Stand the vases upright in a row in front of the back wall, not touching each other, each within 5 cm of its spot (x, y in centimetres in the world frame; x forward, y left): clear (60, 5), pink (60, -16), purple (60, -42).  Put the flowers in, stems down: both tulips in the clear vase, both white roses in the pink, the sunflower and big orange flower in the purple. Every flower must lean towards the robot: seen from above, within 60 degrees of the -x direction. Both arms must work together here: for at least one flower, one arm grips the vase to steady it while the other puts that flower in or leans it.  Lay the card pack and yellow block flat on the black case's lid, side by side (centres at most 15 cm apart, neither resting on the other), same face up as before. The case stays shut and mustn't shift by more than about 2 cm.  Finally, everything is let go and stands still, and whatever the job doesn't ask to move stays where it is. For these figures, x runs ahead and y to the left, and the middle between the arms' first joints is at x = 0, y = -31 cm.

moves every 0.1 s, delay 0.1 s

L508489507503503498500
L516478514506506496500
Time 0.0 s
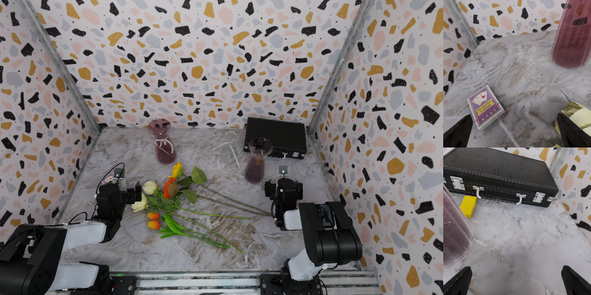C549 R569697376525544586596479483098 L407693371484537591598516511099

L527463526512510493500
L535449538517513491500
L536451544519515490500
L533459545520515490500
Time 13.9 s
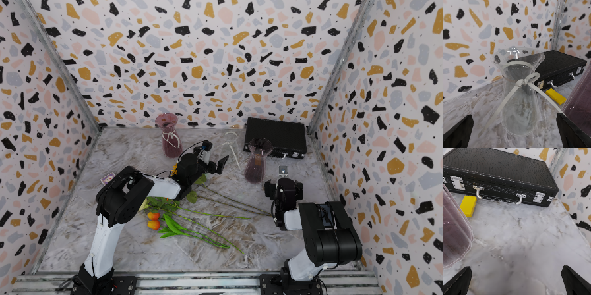C549 R569697376525544586596479484098 L501683404559509580580501440097

L503498502
L503498502
L503498502
L502499502
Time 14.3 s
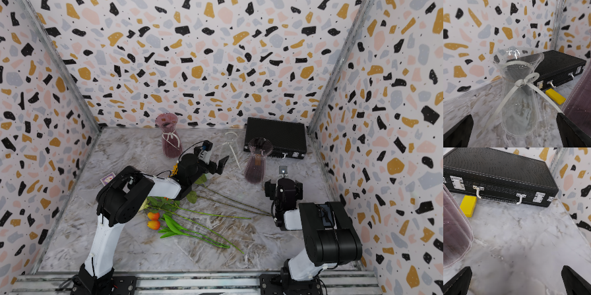C549 R569697376525544586596479484098 L502683404560509580580501440097

L502501501
L501503500
L501502499
hold
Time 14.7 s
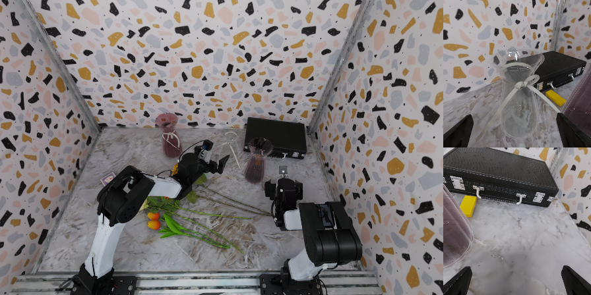C549 R569697376525544586596479484098 L502683405560509580580501440097

hold
hold
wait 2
L506500509
L513500519
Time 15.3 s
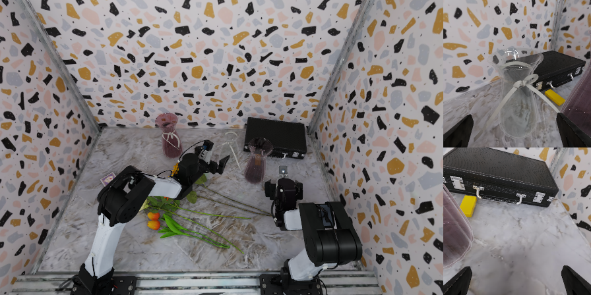C549 R569697376525544586596479484098 L503683405560509580580501440097

L520501527
L522504529
L522507529
L522508529497500502500
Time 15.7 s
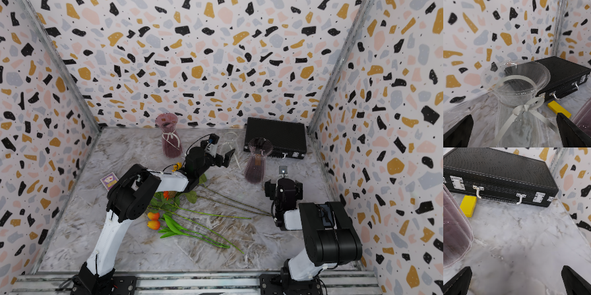C549 R569697376525544586596479484098 L509681414560506580580501440097

L520508528497500502500
L519508526497500502500
L511510516497500503500
L505511507497500503500
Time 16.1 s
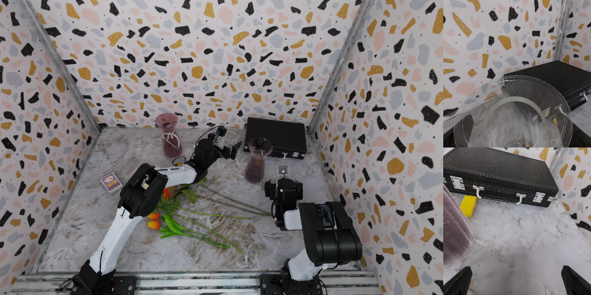C549 R569697376525544586596479484098 L516680423560506580580500440097

L500511501497500503500
L499507501
L499505501
L500504501
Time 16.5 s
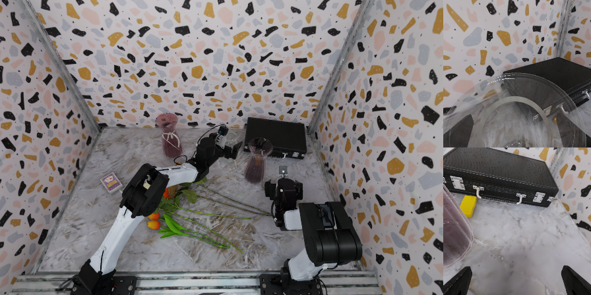C549 R569697376525544586596479484098 L517682424560509580580500440097

L500503501
L500502501
R488503491497496499500 L500500501500500500460
R476505482494491497500 L499499501500500500460
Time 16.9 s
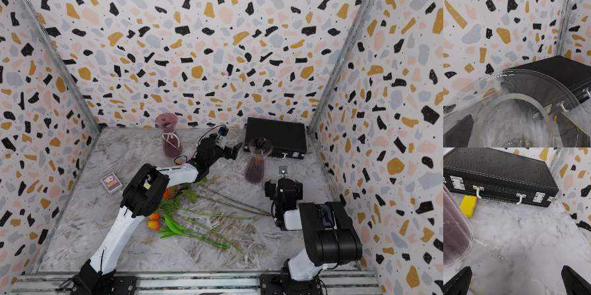C549 R569698376524544586596478484098 L517684424560510580580500440088

R475505482494491497500 L499498501500500499460
R471502482493490496500 L499499501500499500460
R469504481491490496500 L499499500500500500460
R463506476489488495500 L499499500500500500460
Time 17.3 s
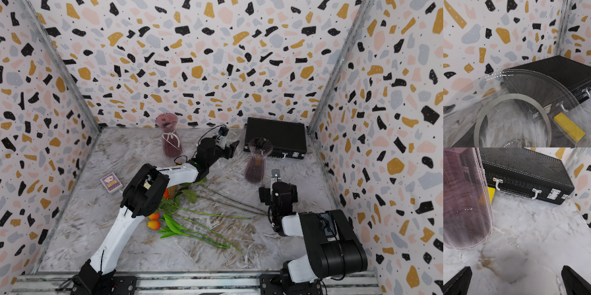C549 R560698371516548586597476495098 L517683424560510579580500440063

R476506480491492495500
R478509480490493495500
R475509480488493494500
R465506478488491494500
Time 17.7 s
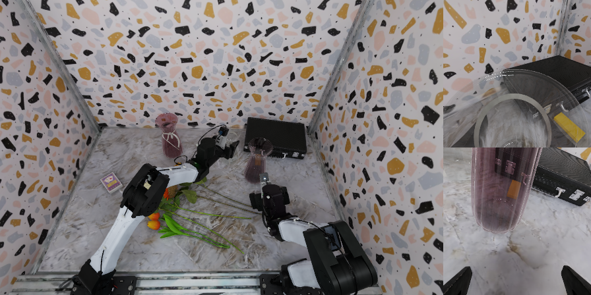C549 R549700366507555583596473510098 L517683424560510579580500440063

R475500486492494495500
R476496489493495496460 L500489500
R474497488491495496460 L500480500
R465495486490492496460 L500471499
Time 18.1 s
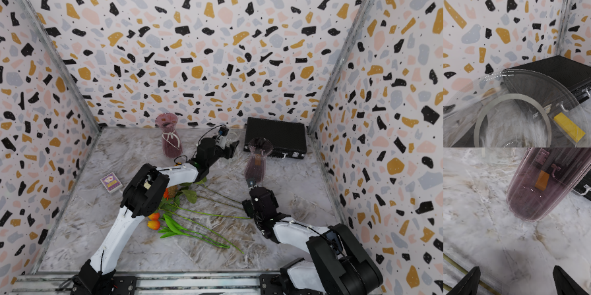C549 R539702360501564577592469525070 L517683424560510579580500440063

R461494485490491496465 L500459499
R463496484489492495474 L499448498
R465499483488492494492 L498438498502500498490
R466501483487492493500 L498428498505500497490
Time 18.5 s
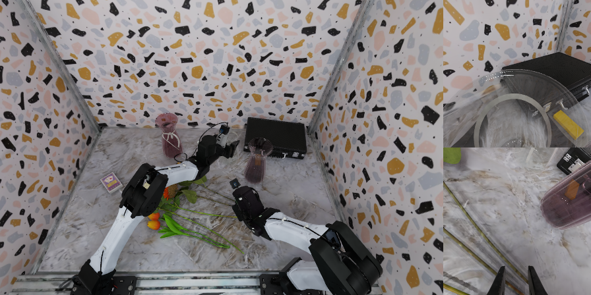C549 R524700356492570570586470540025 L517683424560516579580500440063

R480502487490496494500 L498428499507500495490
R492502492493499496500 L499429499509500493490
R488502490492498496500 L499418499511501492490
R488500492494498497500 L499417500512501491490
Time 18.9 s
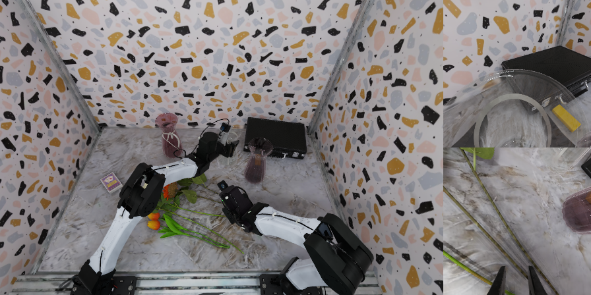C549 R517701352491577563582469549024 L517683423559523578580500440063

R488497495496498499500 L500418500512501491490
R496497498 L501418500514501490490
R500498499 L501418500514501489490
R499497500 L501418500515500489490
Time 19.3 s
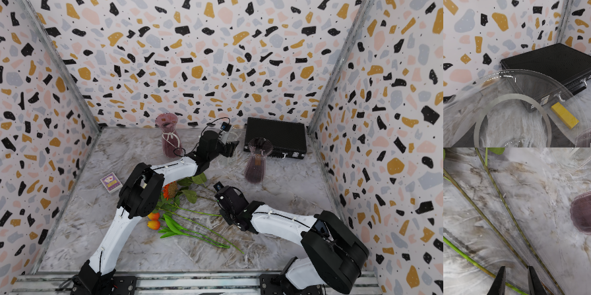C549 R514701351491579560580469552024 L517683423559525577579500439063

R498496500 L501418500515500489490
R498496501 L500419501515500489490
R498497501 L500422502515500489490
R485498495497497499500 L500421501513501490490
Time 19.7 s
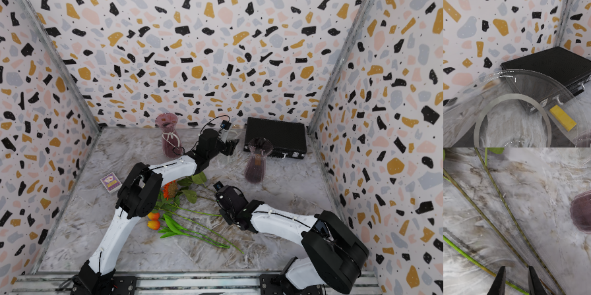C549 R514700351491580560580470552024 L517678423560523577579500439063

R472499489493492497500 L488436495511504492490
R460499484490489496500 L475457490507507495490
R459501481488488495500 L464480487503508498490
R476505484490492495500 L470503493501506501490
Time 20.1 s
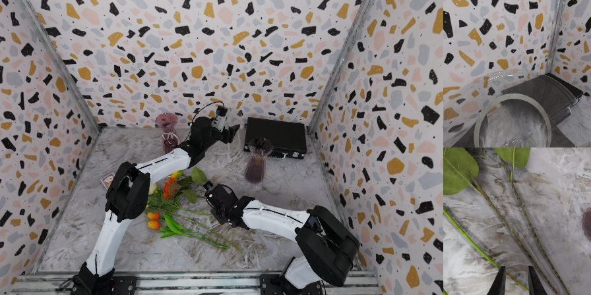C549 R503698349487583555575472560024 L514654420565509576576499435063

R478507482490492494500 L471518492499506503490
R476507480489491493500 L473524486498508503490
R466505478488489493500 L469524479497511504490
R473504482490491495500 L479515481499510502490
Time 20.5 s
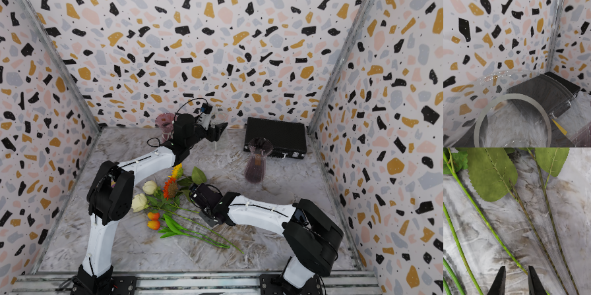C549 R493698345486588545568475569024 L502653418568510573573499432063

R476505482490491495500 L477503482502510501490
R476507480489491494500 L474499479503511500490
R467506478488488493500 L471502474501513501490
R473506480490490494500 L477506479501511501490
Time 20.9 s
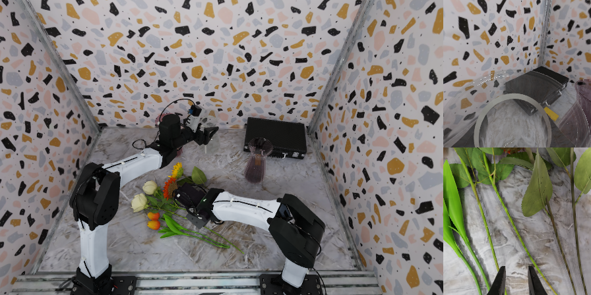C549 R482698341485592536560480577024 L493650412574511566567499425063

R475507480489489493500 L475509484500511501490
R476509479488488492500 L472514486499512501490
R471509479488487492500 L469519486498513501490
R480509480490488493500 L475521490498510502490
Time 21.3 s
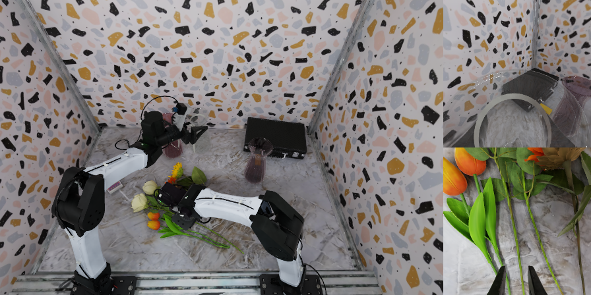C549 R470698337484595527553485584024 L483645408580508559559501420063

R486511481490488492500 L481524496498508502490
R491511483490489492500 L488526498497506502490
R489511486491489493500 L491529499497506502490
R491512485491489493500 L491529501496505502490
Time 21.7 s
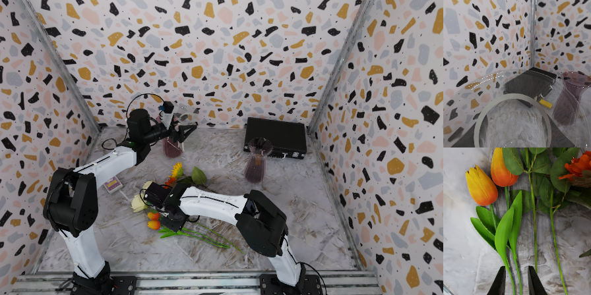C549 R462698334485597518544491589024 L475644408583507555555502417063

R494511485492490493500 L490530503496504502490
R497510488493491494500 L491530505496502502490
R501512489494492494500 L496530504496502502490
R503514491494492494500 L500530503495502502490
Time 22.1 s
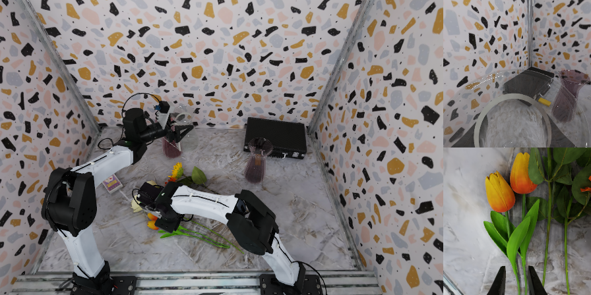C549 R458700331487599511538495592024 L472643408584506553553503415063

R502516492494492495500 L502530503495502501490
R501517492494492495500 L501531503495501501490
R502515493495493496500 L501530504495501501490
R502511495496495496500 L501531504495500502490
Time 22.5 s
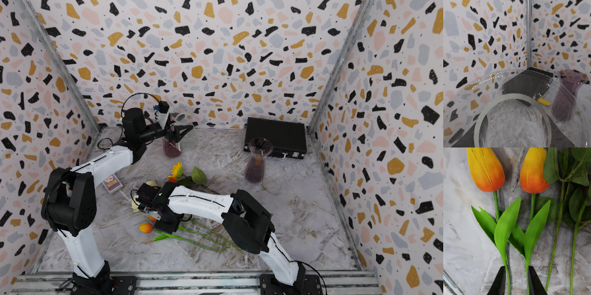C549 R457702330489599507534497594024 L472643408585506552552503415063

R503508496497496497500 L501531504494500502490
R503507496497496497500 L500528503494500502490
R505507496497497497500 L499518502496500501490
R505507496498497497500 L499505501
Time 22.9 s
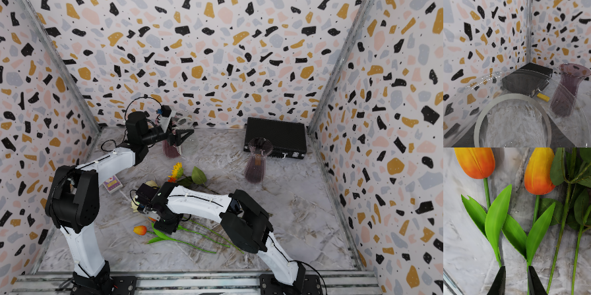C549 R457703330489599505532499595024 L473651409585509552552500414063

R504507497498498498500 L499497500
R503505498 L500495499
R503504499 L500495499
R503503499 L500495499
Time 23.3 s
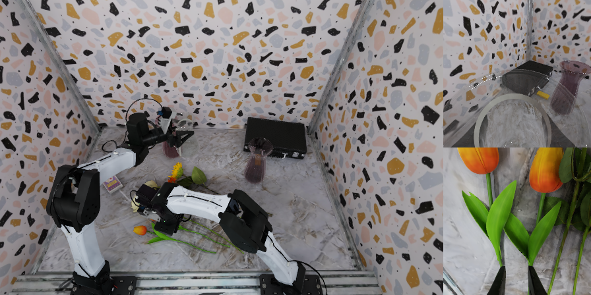C549 R457704329490599503530500596024 L472652409585510552552499415063

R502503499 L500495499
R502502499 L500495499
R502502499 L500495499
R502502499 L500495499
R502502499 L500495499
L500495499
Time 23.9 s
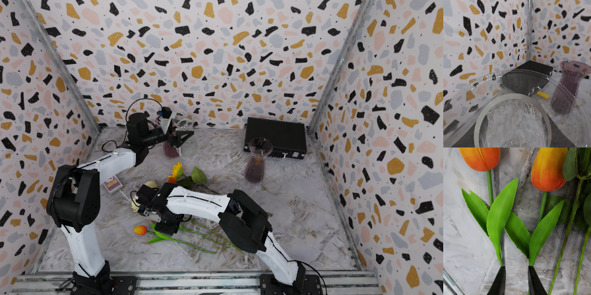C549 R458704329491600503529500596024 L472652409585510552552499415063

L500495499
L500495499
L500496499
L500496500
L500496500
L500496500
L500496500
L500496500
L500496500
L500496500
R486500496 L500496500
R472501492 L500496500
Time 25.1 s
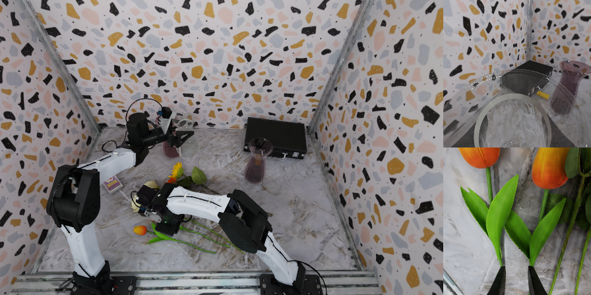C549 R458705328492600502529500596024 L472652409585510551552499414063

R463504490 L500496500
R463506488500501500500 L500497500
R476505489 L500498500
R489509495500502498500
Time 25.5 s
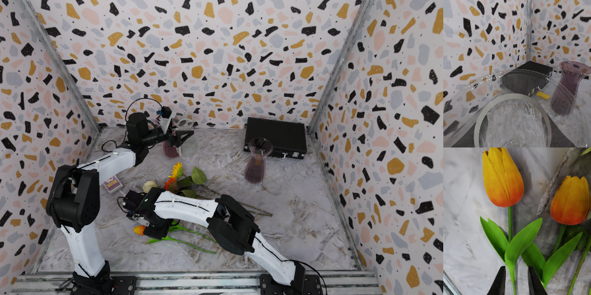C549 R447707326490600502528500596024 L472651409585510552552500414063

R498511499
R500512501
R499511501
R499513502
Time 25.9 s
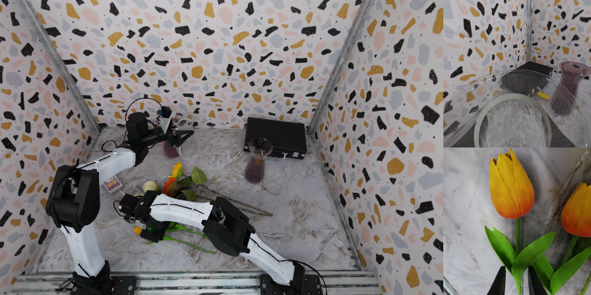C549 R445710325492600502529501596024 L472651409585510552552500414063

R498513502
R498513502
R498513502
R498513502
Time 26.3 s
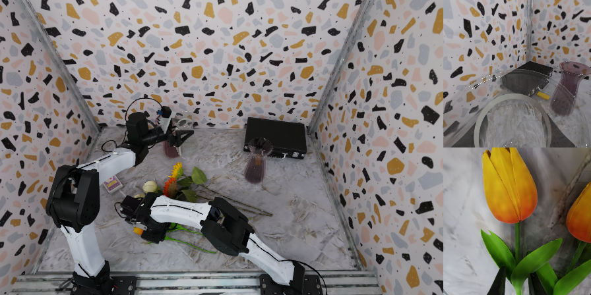C549 R446713325492600502529501596024 L472651409585510552552500414063

R498512502
R498509502
R498506502
R498504502
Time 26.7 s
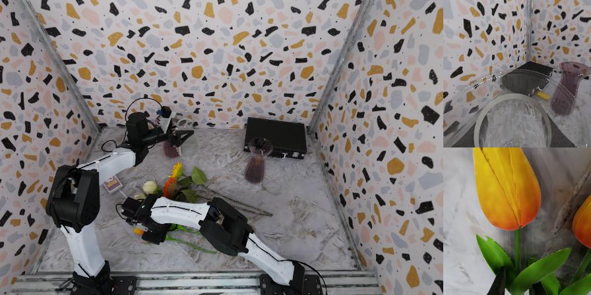C549 R446715325492600502529501596024 L472651409585510552552500414063

R498504501
R499504501
R499504501
R499503501
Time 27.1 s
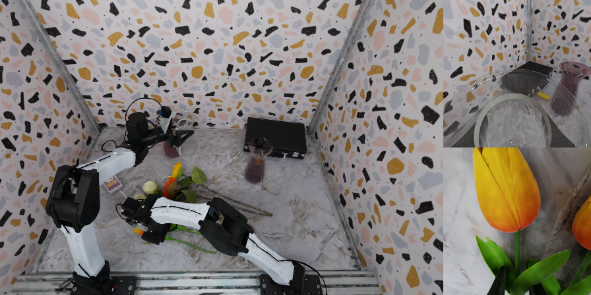C549 R445715325492600502530501596024 L472651409585510552552500414063

R500502500
R500501500
hold
hold
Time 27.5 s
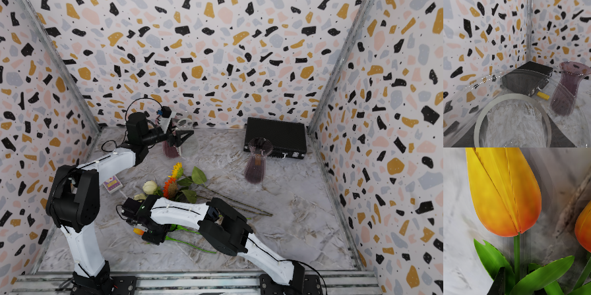C549 R445716325492600502530501595024 L472651409585510552552500414063

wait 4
R500499500500500500476
R500499500500500500476
R500499500500500500492
hold
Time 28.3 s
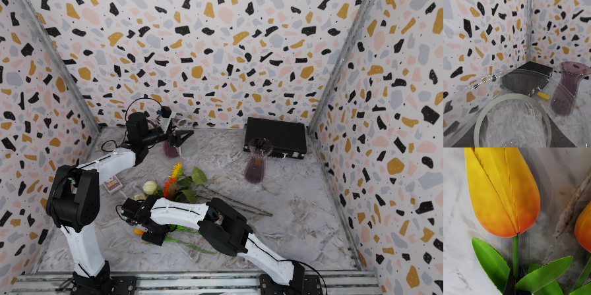C549 R445716325492600502530500595003 L472651409585510552552500414063

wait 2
R500486500
R500474500
R500460501502501504499
R499449502505501509499
R505436506510501515499
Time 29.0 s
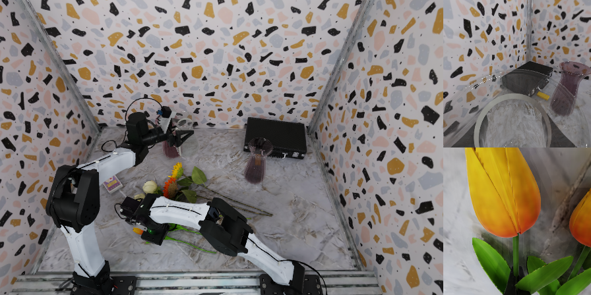C549 R446713325493600502530500595002 L472651409585510552552500414063

R507424510515501520499
R506416518518501525499
R503414526519501528500
R505416531520501528499
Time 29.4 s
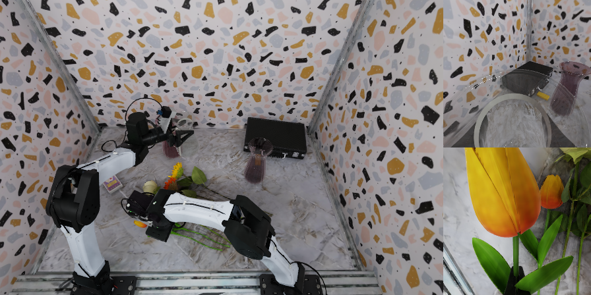C549 R451695325479597513531494595002 L472651409585510552552500414063

R509419536520501527500
R511418540520502527500
R511416540520501527499
R510414539521501527500
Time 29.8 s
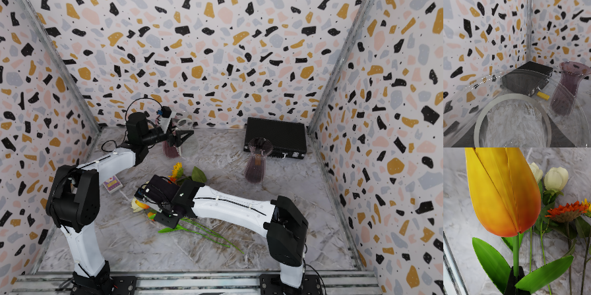C549 R456674333459586528536487592002 L472651409585510552552500414063

R510413537521500527499
R510412536521500527500
R510411534521500527500
R510410531522499527500
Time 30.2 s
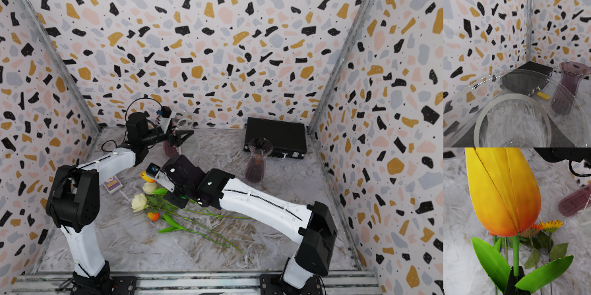C549 R461653344443569544542479588002 L472651409585510552552500414063

R510409528522499527500
R506430518517498521500
R507427517518498522500
R509422518519498523500
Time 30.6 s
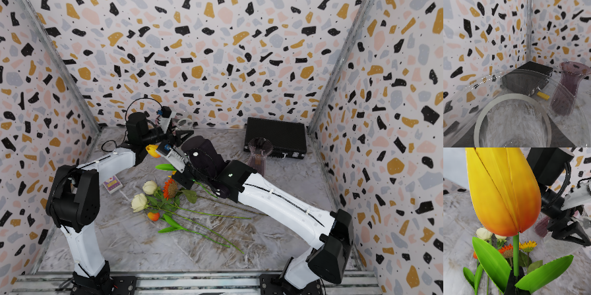C549 R465635353432550554549475584002 L472651409585510552552500414063

R513409523522499526500
R511421516519499522500
R511413513520498523500
R507427505517497518500
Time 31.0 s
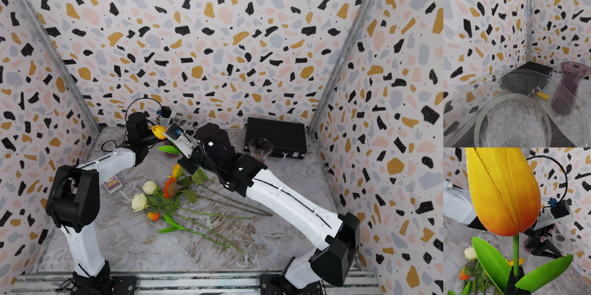C549 R468622360428534560554474580002 L472651409585510552552500414063

R512414511520498522500
R510428507517498518500
R513418512519499521500
R512411519521499523500
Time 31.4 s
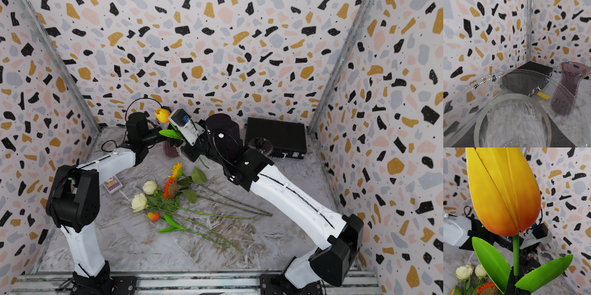C549 R470610364424519563557473577002 L472651409585510552552500414063

R510423516518498520500
R509423521518498521500
R503429528516497522500
R499425541516497525500
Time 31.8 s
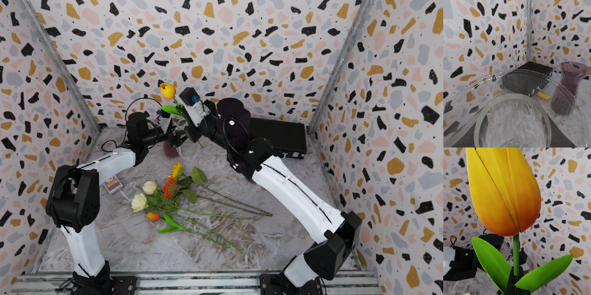C549 R472593372423499564562472574002 L472651409585510552552500414063

R498438535514497521500
R498453520511497516500
R500462505509496512500
R502462499509497511500
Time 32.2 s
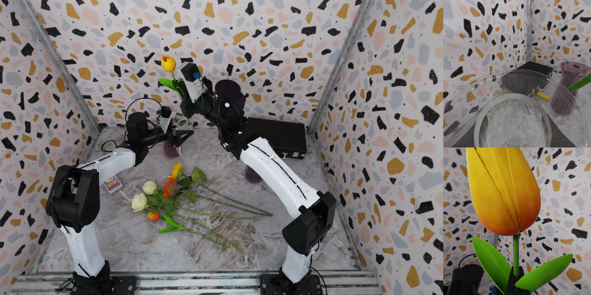C549 R469585386424485564565477572002 L472651409585510552552500415063

R503465501508498510500 L502499499
R504470503507498508500 L502500499
R504473504506499508500
R505475504506499507500
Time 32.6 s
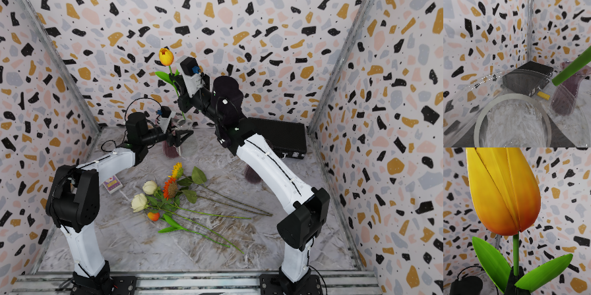C549 R467581387424480562565479573002 L472651409585510552552500415063

R506475502506499507500
R507475500507499506500
R509475497507500506500
R509475496507500505500
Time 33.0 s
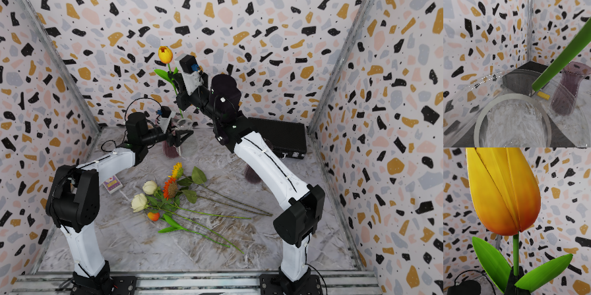C549 R466581389424479562565480573002 L472651409585510552552500415063

R509475496507500505500
R509476496507500505500
R508479496506500505500
R505486497504500503500
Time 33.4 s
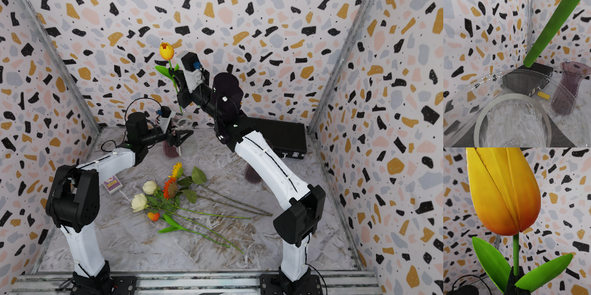C549 R467577389425475561566479573002 L472651409585510552552500415063

R502493498
R501496498
hold
hold
